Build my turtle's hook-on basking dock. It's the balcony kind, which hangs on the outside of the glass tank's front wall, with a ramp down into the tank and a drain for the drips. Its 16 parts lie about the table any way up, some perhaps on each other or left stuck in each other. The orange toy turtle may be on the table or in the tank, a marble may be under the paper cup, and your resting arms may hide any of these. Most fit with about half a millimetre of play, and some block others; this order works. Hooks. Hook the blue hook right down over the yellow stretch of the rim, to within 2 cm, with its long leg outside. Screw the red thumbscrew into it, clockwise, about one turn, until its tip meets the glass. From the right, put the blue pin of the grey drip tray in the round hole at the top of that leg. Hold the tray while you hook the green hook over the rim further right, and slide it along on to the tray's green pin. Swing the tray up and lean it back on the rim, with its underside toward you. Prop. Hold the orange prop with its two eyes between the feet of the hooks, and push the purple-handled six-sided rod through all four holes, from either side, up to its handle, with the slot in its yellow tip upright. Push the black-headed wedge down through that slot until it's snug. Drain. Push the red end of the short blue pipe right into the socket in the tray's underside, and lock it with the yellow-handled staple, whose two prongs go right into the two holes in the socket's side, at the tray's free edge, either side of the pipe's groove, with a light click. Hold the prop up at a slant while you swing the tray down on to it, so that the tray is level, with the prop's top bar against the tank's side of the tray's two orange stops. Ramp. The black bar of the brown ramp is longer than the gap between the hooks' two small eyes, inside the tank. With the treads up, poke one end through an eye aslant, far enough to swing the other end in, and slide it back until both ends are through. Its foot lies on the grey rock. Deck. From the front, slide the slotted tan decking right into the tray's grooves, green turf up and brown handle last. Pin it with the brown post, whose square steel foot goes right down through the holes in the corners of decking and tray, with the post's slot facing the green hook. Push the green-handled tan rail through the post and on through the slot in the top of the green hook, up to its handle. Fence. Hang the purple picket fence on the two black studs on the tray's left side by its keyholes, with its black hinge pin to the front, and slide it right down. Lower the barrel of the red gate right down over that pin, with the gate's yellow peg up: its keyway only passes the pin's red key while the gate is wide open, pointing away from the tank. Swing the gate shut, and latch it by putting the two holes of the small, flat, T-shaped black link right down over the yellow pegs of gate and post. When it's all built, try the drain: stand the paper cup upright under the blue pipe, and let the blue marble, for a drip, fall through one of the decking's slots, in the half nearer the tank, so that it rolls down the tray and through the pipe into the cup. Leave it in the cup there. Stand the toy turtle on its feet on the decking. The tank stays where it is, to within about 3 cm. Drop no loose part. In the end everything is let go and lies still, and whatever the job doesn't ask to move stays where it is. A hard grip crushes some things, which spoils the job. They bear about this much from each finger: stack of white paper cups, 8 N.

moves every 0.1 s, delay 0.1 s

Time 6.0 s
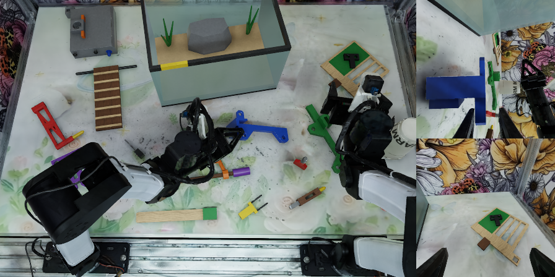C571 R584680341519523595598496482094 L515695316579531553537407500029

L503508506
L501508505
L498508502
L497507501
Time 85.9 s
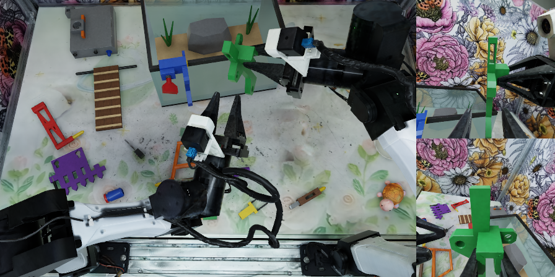C571 R512621324408524532523467591023 L505629309523467592591474468036

hold
hold
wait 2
L502497507
L503495513499499502500
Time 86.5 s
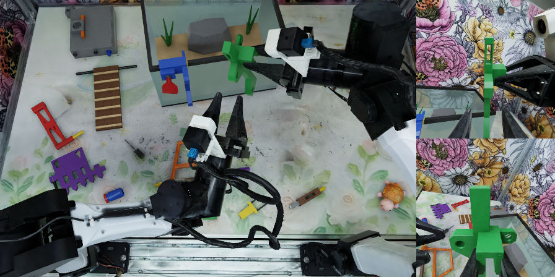C571 R512621324408524532523467592023 L506628308523467591591474467036

L505495516
L504498517499499503500
L504501514499500503500
L504502513499500503500
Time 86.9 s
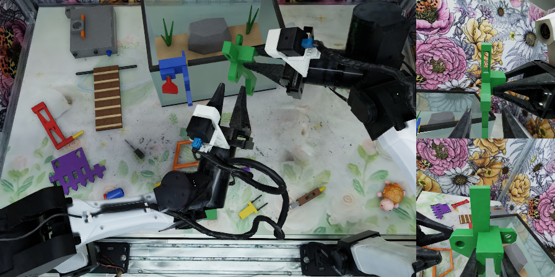C571 R512621324408524532523467591023 L507626312523467591591475468036

L503501511
L502500511
L501500511
L501501511
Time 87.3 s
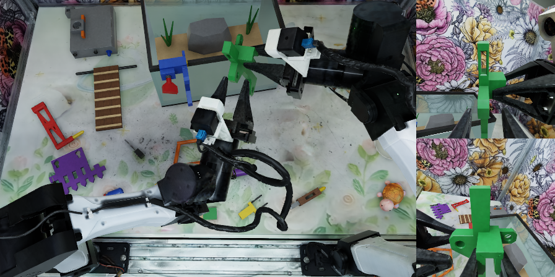C571 R512621324408524532523467591023 L508625315524467591592476467036

L500502508
L500502506
L499502504
L498501504
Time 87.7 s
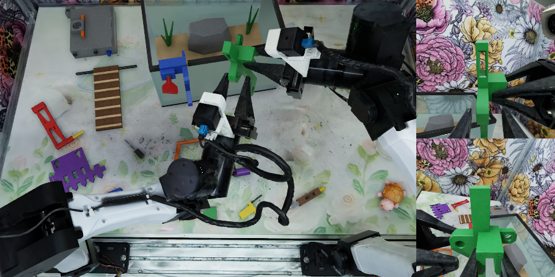C571 R512621324408524532523467591023 L509625316525467591592477467036

L498502504
L498502504
L498501503
L499501502
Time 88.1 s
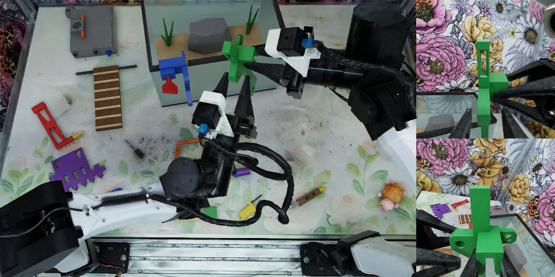C571 R512621324408524532523467591023 L509625316524468592592477468036

hold
hold
hold
L499500500500500500464
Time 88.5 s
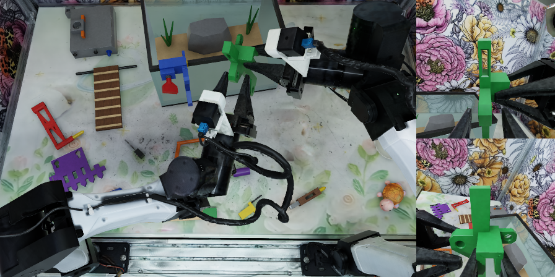C571 R512621324408524532523467591023 L509626317524468592592477468036

L499500500500500500464
L499500500500500500485
L500500499500500500489
L500500499500500500489
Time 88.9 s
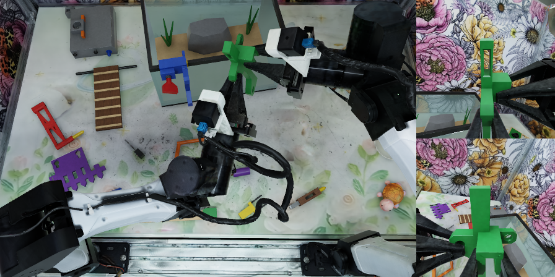C571 R512621324408524532524467591023 L508626317524468592592476468012

L500500499500500500489
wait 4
R500500500500499500524
R500500500500499500524
R500500499500499500521
R499500499
hold
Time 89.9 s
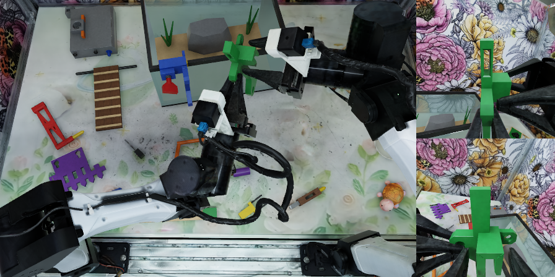C571 R512621324408524532523467591046 L509626317524468592592477468012

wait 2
R506499498
R511498496
R514497495
R511496494
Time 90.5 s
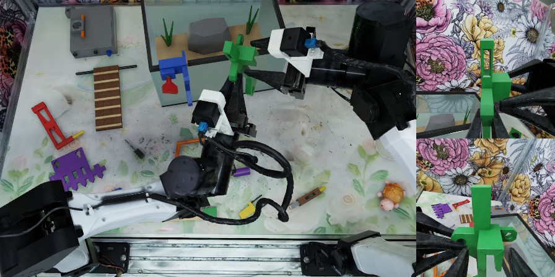C571 R514621323408524532523468592046 L509626317524468592592477468012

R509495493
R508496493
R509496494
R510495494
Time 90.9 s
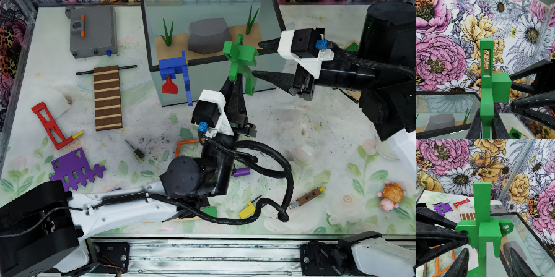C571 R517620322408524531523468592046 L508626317524468592592476468012

R509495494
R509495495
R506495496
R503495496
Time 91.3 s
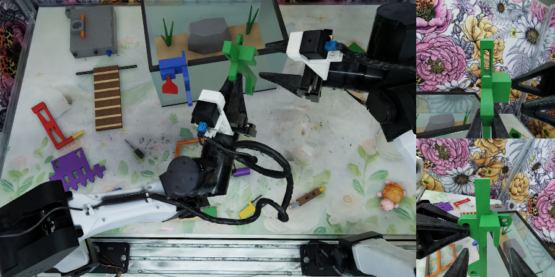C571 R519620321408524531523468592046 L508625317524468592592476468012

R501494496
R501494497
R501494497
R501494497
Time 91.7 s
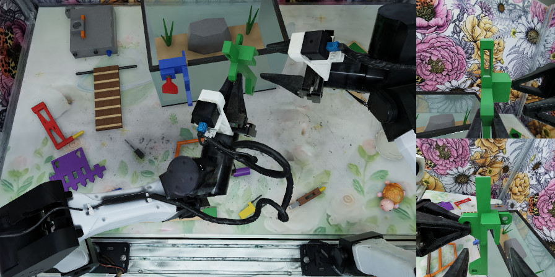C571 R520620321408524531523468592046 L508626317523468592592476468012

R501494498
R501496499
hold
hold
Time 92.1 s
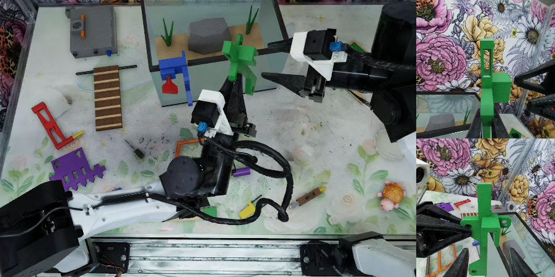C571 R520618320408523531522467592046 L508626317523468592592476468012

R500502500
hold
R513495497499500498500 L508508509496498502490
R525488493 L516516517491495504490
R532483490499500497500 L522521522488493505490
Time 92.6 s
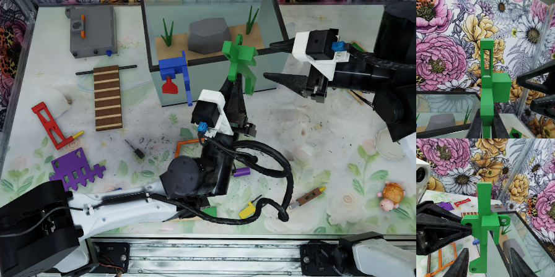C571 R524616320409524533524466591046 L510627318522471593593477470012

R532485486 L525524526487491506490
R531490484496497500500 L523526527486490506490
R529495486494496501500 L521526527486490506490
R517503490493496501500 L521528528486488507490
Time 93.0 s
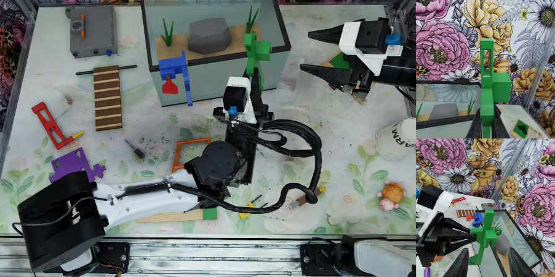C571 R536607317410524536526462589046 L518634325516483597596480481012

R505508493493495501500 L520529530486486507490
R498511495494496501500 L519529528488487507490
R497509498495497501500 L518531528488486508490
R498507500496498501500 L517531528489485508490
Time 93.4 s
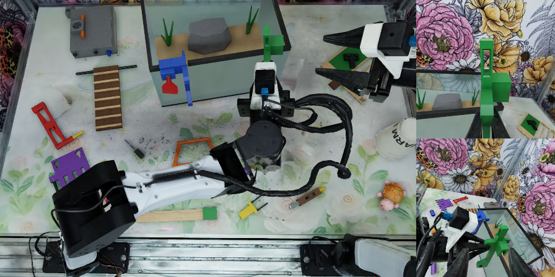C571 R538607315409525534524464590046 L526641333506495600599486494012

R498507501496498501500 L516528527490485508490
R498506502497499501500 L512528524492486508490
R499505502 L507526521493487508490
R499503501 L504522519495488506490
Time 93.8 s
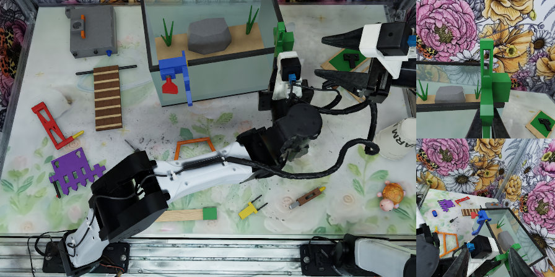C571 R538608315409525533523466591046 L534649340495502600600493505012

R499502501 L503518516496490505490
L499513512497492504490
L497511509499494502490
L495509508500495501490
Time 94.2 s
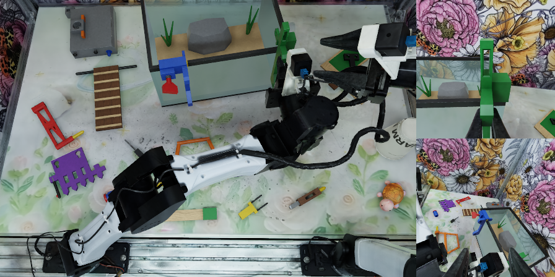C571 R538609315409525532523467591046 L536654343489505599599498511012

L496508509501495500490
L496508509501496500490
L496506509501496499490
L497504509502496499490
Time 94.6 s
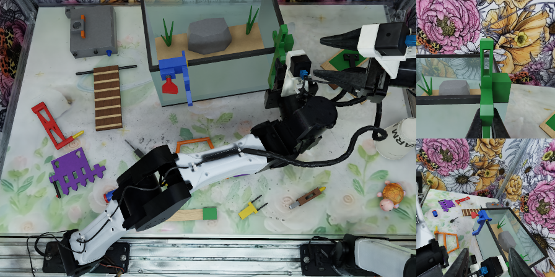C571 R538609315409525532523466591046 L536658345487505599599500513012

L497503508502497499490
L497501506502497499490
L497499505501497499490
L497499504501497498490
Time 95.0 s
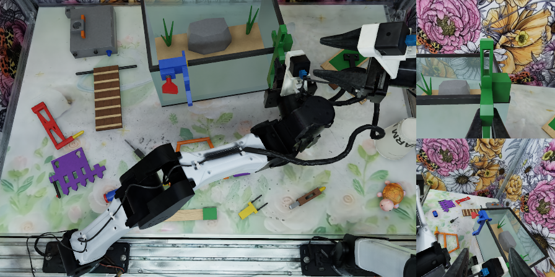C571 R538609315409525532523467591046 L536658346487504599599500513012

L497500504501497499490
L497500504501497499490
L497500504
L498499502
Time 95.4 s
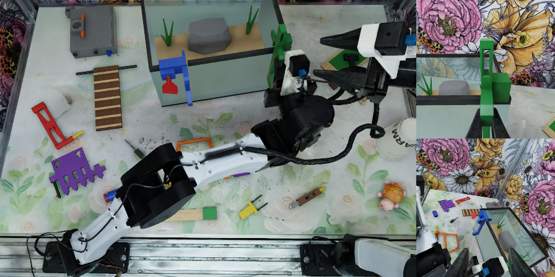C571 R538609315409525532523467591046 L535659347485503599599499515012

L499498501
hold
hold
hold
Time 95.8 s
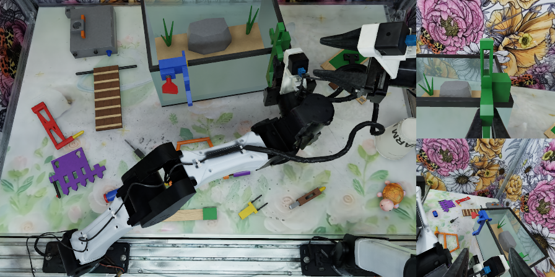C571 R538609315409525532523467591046 L535658347484503599599498516012

hold
L500504501
L500508502500500502490
L500511502
L500513502
L499514501501500502490
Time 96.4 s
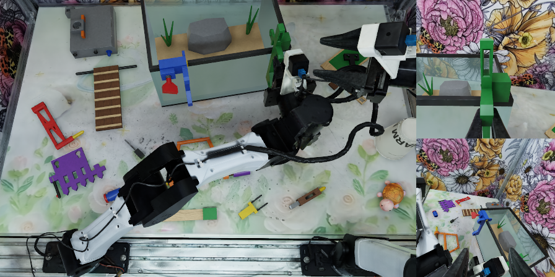C571 R538609315409525532523467591046 L535660347484502599599499516012

L499514500
L498515500
L498516500
L498516500
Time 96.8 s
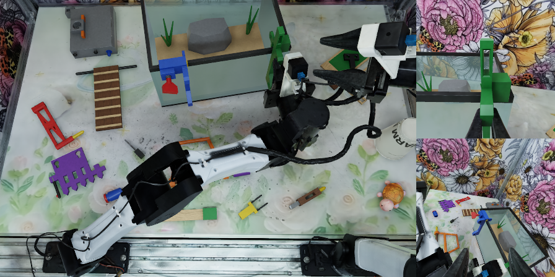C571 R538609315409525532523467591046 L536662348484501599599498516012

L498516500
L498517499
L498517499
L498515499
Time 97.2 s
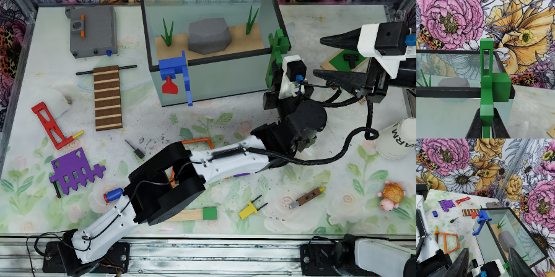C571 R538609315409525532523467591046 L535665348484501599599498516012

L498512500
L498509500
L498509499
L498509499
